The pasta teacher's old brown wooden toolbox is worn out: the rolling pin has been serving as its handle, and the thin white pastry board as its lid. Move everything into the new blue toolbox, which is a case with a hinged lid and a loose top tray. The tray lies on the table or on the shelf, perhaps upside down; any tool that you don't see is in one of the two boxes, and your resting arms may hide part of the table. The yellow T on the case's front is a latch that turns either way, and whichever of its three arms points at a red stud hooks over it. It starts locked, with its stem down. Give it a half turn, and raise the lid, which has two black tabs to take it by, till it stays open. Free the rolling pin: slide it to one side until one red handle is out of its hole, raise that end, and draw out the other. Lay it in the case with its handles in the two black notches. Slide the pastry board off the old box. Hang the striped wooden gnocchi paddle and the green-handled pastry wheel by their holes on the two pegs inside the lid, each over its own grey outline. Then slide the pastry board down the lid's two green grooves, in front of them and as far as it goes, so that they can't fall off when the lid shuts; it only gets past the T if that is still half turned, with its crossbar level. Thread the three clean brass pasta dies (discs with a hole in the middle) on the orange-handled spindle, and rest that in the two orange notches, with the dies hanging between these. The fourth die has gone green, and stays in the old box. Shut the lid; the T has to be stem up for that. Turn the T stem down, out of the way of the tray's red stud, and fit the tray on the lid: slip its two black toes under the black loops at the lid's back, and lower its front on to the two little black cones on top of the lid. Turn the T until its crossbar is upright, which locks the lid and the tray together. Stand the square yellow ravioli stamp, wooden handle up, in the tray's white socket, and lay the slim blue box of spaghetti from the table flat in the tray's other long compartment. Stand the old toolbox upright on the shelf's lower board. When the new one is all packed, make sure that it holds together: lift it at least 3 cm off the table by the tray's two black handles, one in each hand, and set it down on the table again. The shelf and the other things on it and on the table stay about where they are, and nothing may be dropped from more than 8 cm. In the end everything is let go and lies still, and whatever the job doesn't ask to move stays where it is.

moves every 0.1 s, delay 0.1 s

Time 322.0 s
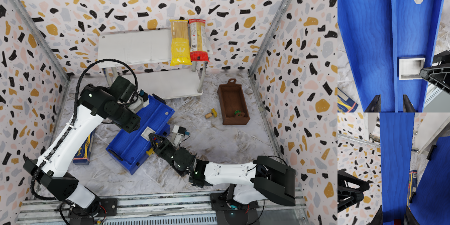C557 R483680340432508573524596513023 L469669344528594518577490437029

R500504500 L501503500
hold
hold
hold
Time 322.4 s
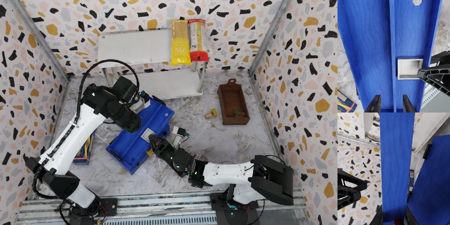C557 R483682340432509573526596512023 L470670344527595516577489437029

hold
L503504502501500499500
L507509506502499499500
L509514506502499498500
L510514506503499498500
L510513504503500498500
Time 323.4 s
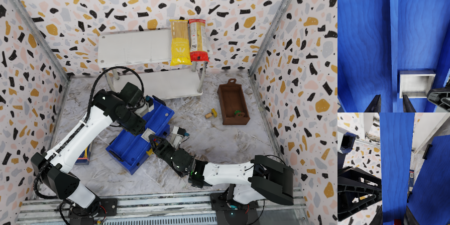C557 R483682340432509573526596512023 L472681346527595515578488438029

L503502500
L503501499
L503501498502500499500
L503500498
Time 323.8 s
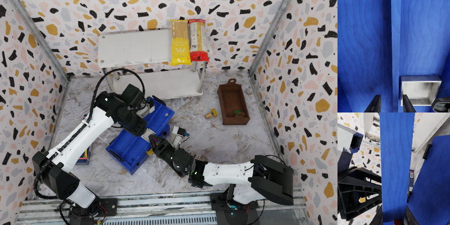C557 R483682340432510573526596512023 L473684346527595515578488438029

L503498498
L503496498
R499497500 L502495498
R499497500 L502495498
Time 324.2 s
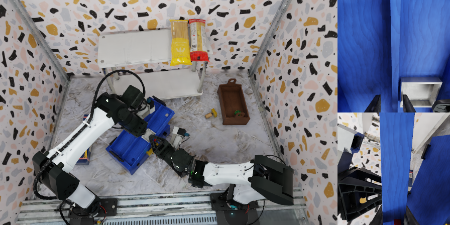C557 R483683340433510573527596512023 L473685346527595515578487438029

R499497500 L501495499
R499498500 L501495498
R499498500 L500495499
L500496499
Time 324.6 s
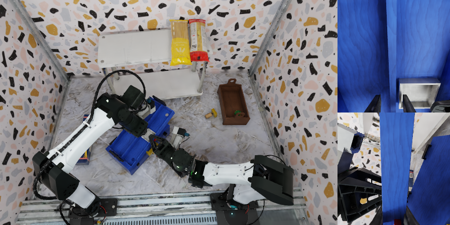C557 R483682340433510573527596512023 L474684346528595515577487438029

L499497500
hold
hold
hold
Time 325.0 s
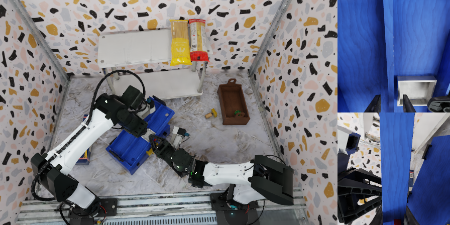C557 R483682340433510573526596512023 L474683346528595516577488438029

L500501501500500501470
L500501500500500501470
L500501500500500501489
L499501501500499500495
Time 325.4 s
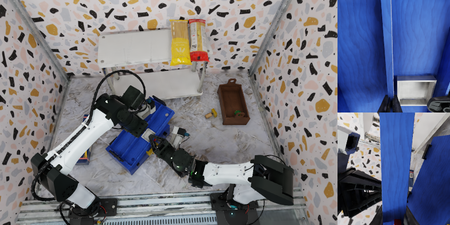C557 R483682340433510573527596512023 L474683346528595517577488437006

L500501501500500500495
L500501501500500500495
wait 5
R500500500500500500535
R501501501499500500535 L499501501
R506501496499501499529
R513509490498501496500
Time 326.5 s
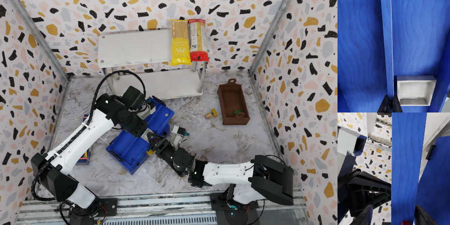C557 R483679341432506573523596513057 L474684345527595516577489438006

R519514483498501494500
R523519478497500491500
R522522475500497486500
R521525476502495480500 L500499502
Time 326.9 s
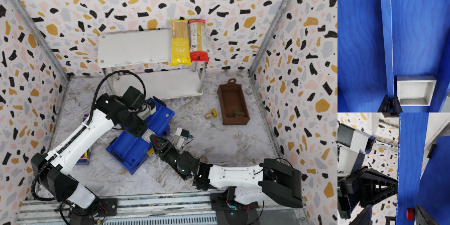C557 R487677335431506572523596514057 L474684345528595515577487437006

R516529480505493474500 L500499502
R512537485506491468500
R508543489506490464500
R506545490507488463500
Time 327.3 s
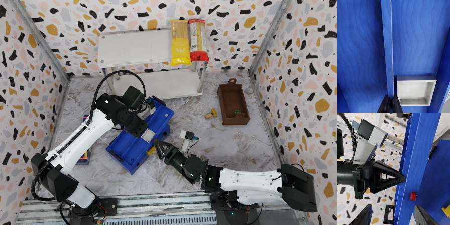C557 R490676330427509568535590525057 L474684346527595517577489438006

R506542491507488464500 L500500499499500500495
R507537492508488466500 L499500498
R506532493508488468500 L496507497495501505495
R507530493508488468500 L493515497491501510495
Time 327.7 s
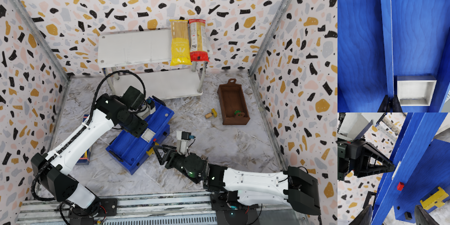C557 R491681329425520563551577537057 L474684346527595517577489438006

R507531494508488469500 L493523499487502514495
R508532494508488469500 L492525500486502516495
R509534496508489469500 L494523500489502513495
R509533496508489470500 L495520499492502510495
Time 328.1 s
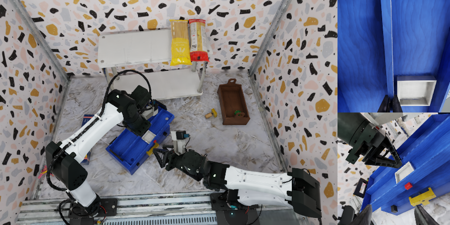C557 R491684328424530558562559551057 L473692347516599505578491438006

R509533498508489471500 L495517497495502506495
R509535499508490472500 L496516498497502504495
R510538500508490471500 L496517496497501503495
R510539499508489471500 L495520494497501503495
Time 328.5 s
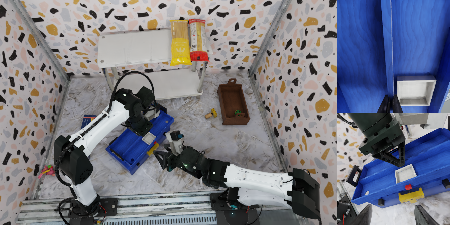C557 R491688329426539555567536565057 L473697348511599502578492438006

R510538500508490472500 L495516494497501503495
R509536500506491475500 L495510495497501502495
R509533500505492478500 L496504496
R509529499503494482500 L496503495497501502495
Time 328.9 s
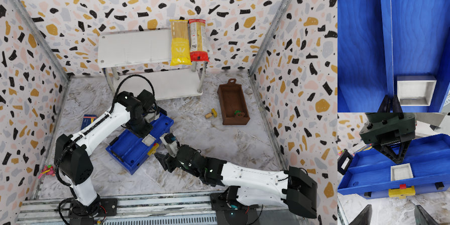C557 R492694330429547553566516573057 L473700348511599501578492438006

R510526499501496485500 L496503493497501502495
R509526499500497486500 L495503493497501502495
R510527500499497487500 L495503493497501502495
R510527500499498487500 L496503494497500502495
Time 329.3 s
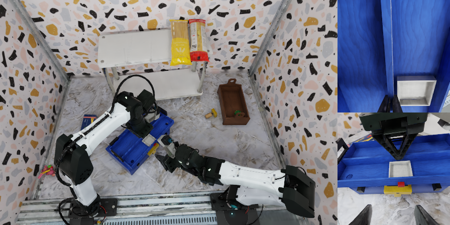C557 R492696330431549553564508576057 L473701348510599501578492437006

R510524499498499489500 L497501495
R509522498497499491500 L498501497
R509520497497500492500
R509519497496500493500
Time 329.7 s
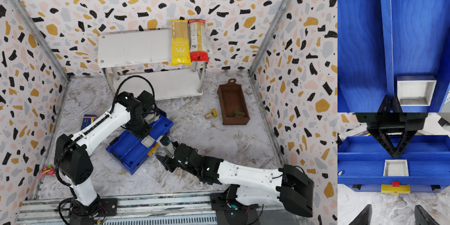C557 R492698331432551553563504578057 L472701347509600499577492437006

R509519497496500493500
R509519497496501493500
R508518497496501493500
R507515497497501495500
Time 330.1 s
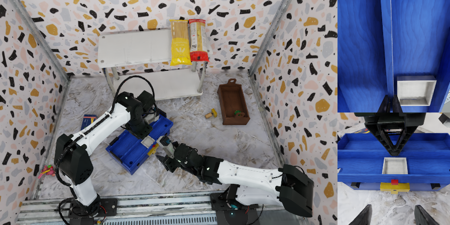C557 R493700331434554552563503578057 L472701347509600498577492437006

R505510498498500497500
R503506498
R503504499
R502503499
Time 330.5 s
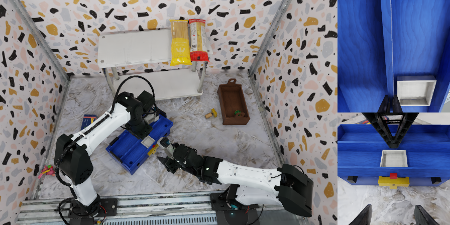C557 R494702330435557551563502578057 L472701347509600498577492437006

hold
hold
R500497501
R499497501
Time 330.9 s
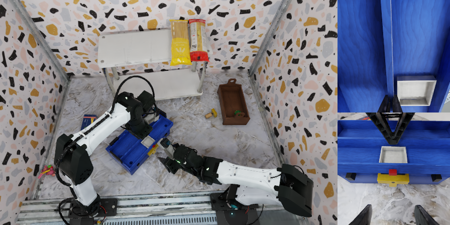C557 R495703330436557551563502577057 L472701347509600498577492437006

R499497501
R499497500
R499497500
R499497500
R499497500
R499498500
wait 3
L500502501
L500505503501500499495
L499506503
L499506504
L500505505
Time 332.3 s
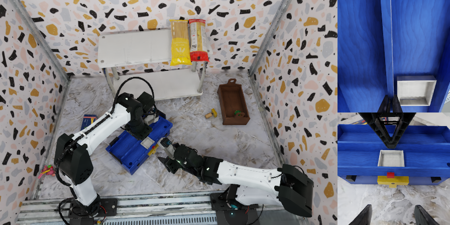C557 R495702330435557551563502577057 L471703346508600497578492438006

L501504504
L501503503501501499495
L501501503
L501500502
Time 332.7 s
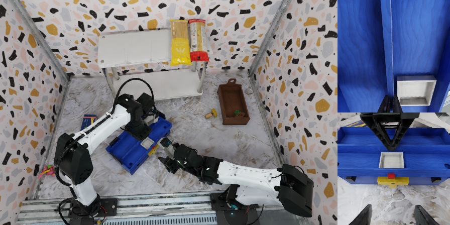C557 R495702330435556551563502577057 L471705346508600497578492438006

L501500502
L501501502
L501500502
L501500502
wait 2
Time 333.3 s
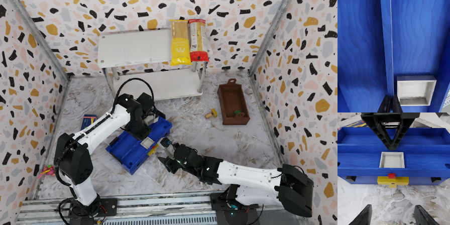C557 R495702330435556551563502577057 L471705347509600497578491438006

L500498499
L499495498499499501495
L500495499500500500495
L501495501
L502495502
L502496503501500499495
L502496503
L502497503
L501498502
L501500501
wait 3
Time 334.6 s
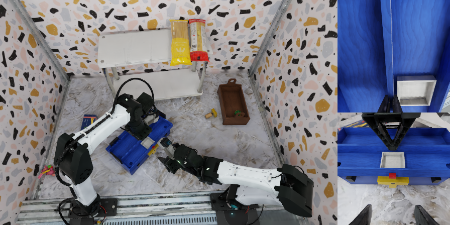C557 R495702330435556551563502577057 L471705347510600498577491437006

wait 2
L497500502
L495500504500501500495
L493500506
L493500506
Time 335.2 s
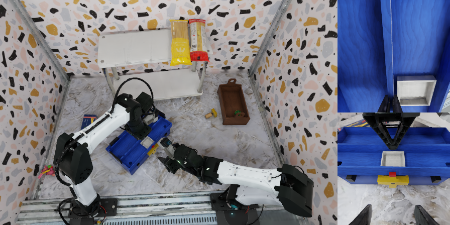C557 R495702330435556551563502577057 L470705348510600498577491437006

L493500506
L493500507
L494500506
L495500506500500501495
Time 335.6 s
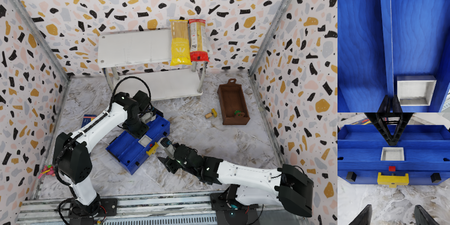C557 R495702330435556551563502577057 L468705349510599498577491437006

L498501504
L498501504
L498501504501500502495
L498501505
L498502505502500503495
L498503505503500503495
L499503503503499503495
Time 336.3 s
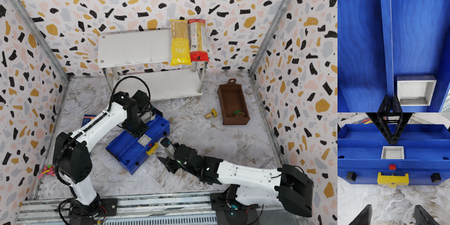C557 R495702330435556551563502577057 L467705350510600498577491437006

L500504502504499504495
L500505502505499505495
L500506502505499505495
L500506501505500505495
L501506500504500504495
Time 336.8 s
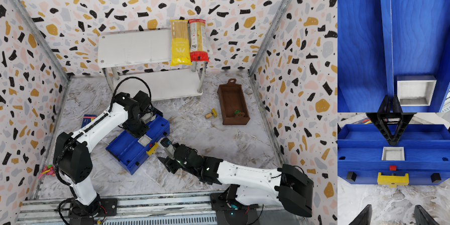C557 R495702330435556551563502577057 L468706350507600500578494437006

L500505499503500504495
L500505499503500503495
L500504499502500502495
L500504499
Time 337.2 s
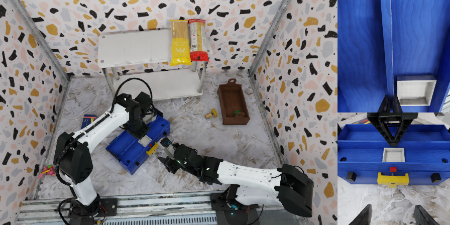C557 R495702330435556551563502577057 L468706350505600502578497437006

L500503499
L500503499
L500503499
L499502499
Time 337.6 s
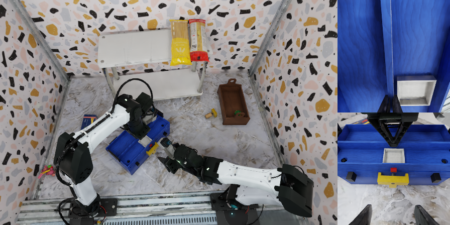C557 R495702330435556551563502577057 L468707350504600503578499437006

L499502499
L499502499
R500500500500500500460 L497494495498499501521
R501500500500500500460 L494487491497499502521
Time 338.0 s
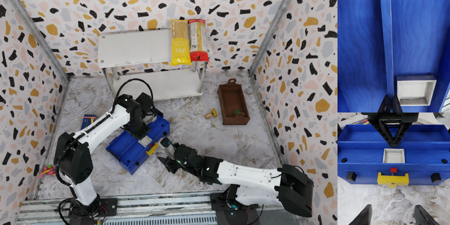C557 R495702330435556551563502577040 L468707350504600503578499437010

R501500500500500500460 L495473492497499502516
R500500500500500500481 L497460495499499501500
R500501499500500499495 L485463502501495499500
R501501499 L469477504501491499500
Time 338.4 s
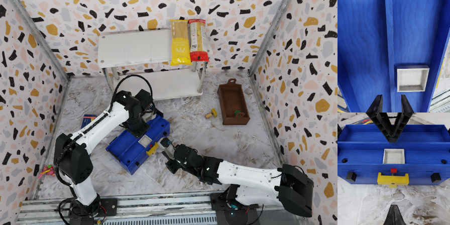C557 R495702330435556551563502577000 L468700351503600504578500437025

R501502499 L464488501499491500500
R500503503498500497500 L460490500500490500500
R499505507496499494500 L461491499501491499500
R498505510495499492500 L457495499501491499500
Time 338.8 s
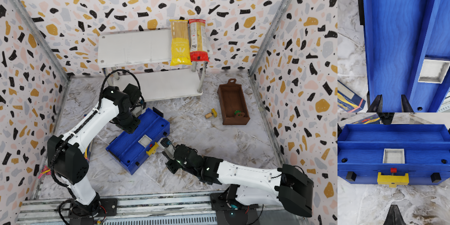C557 R495703331436558551563502577000 L455698353502600503585500447025

R497503510496499494500 L468494500501493499500
R496502511496499493500 L469494502502493498500
R495503513495499492500 L468495502502493498500
R493503517495499491500 L461496501502491498500
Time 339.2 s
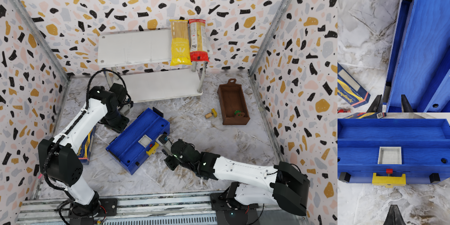C557 R494704334440563549564502577000 L444699354501600503590501456025

R495502513496499493500 L469494501502493498500
R497503510496499494500 L471494501502493498500
R498503509496499495500 L470494502502493498500
R496502511497499495500 L463496502502491498500
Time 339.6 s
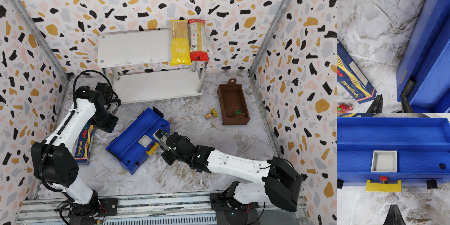C557 R492704338443568547564501577000 L432700355500600503594501465025

R496502509498499496500 L470495501502493498500
R497501505498499497500 L472495501503493498500
R498501503 L470494502503493499500
R499500503 L464495503503491499500
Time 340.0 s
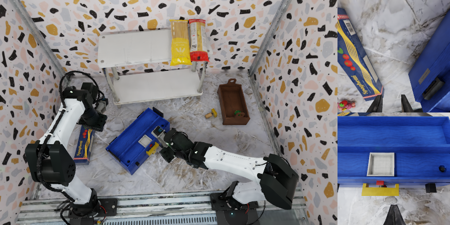C557 R491704340445570545564501577000 L420701356500600504597501477025

R498500504 L471495502502493499500
R498500504 L471496503502493499500
R498500504 L470497505502493499500
R499500502 L467498507502492499500
